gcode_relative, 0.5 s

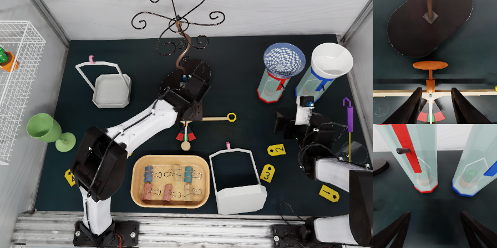R 385 -293 64, 86 9 -50, 8 -100 -4, 88. L 402 55 63, 42 -3 -91, 1 -100 4, 50. Camera 9 0 876, 39 7 -92, 2 -100 -7

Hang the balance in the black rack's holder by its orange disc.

T2 G91 G1 X4.8 Y0.2 Z-11.3 A0.2 B0.1 C0.0 S49.5
